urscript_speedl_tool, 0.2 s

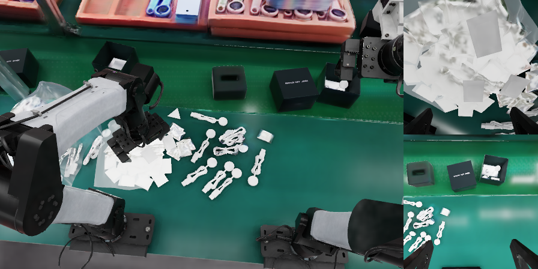R 309 400 355, 4 88 47, 100 0 -9, 95. L -152 648 316, 0 100 -2, 77 1 64, 95. Camera 717, 0 88 48, 100 0 0

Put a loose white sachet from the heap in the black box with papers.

speedl(in_tool([0.000, 0.000, 0.000, 0.00, 0.00, 0.00]), a=5) # right
rq_move(0) # right
speedl(in_tool([-0.001, 0.006, 0.018, 0.01, 0.00, 0.03]), a=5) # left
rq_move(107) # left
